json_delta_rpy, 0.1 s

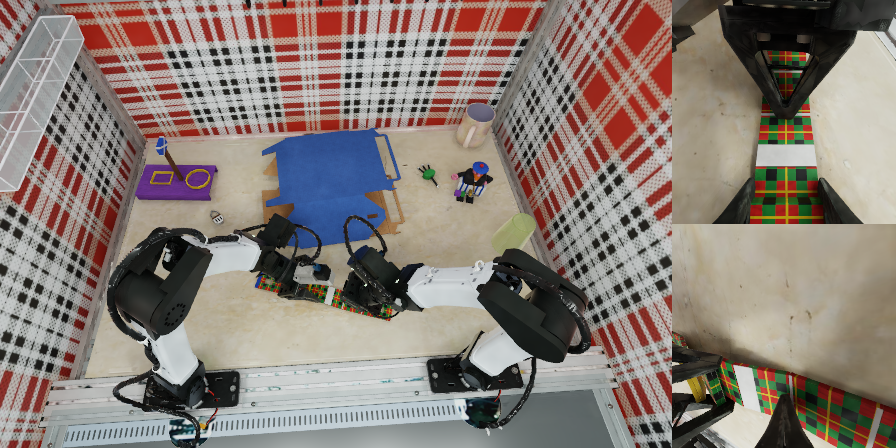R 190 -37 17, 19 51 -84, -33 -77 -54, 0. L 210 28 25, -23 -69 -69, -95 31 2, 45. Camera -111 3 874, 51 -3 -86, -6 -100 0

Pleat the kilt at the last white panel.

{"left": {"position": {"x": -1.2, "y": -4.1, "z": 5.3}, "grip": 0.32}}
